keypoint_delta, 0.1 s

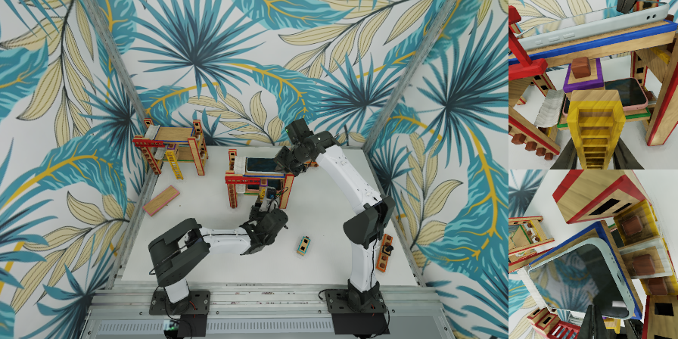R 98 649 521, -45 85 26, 74 52 -43, 0. L 46 740 443, -2 27 96, 98 20 -4, 31. Camera 896, 1 78 62, 100 -2 0

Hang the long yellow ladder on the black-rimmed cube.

R498513500507507492507505490 L499499498470494501531507499
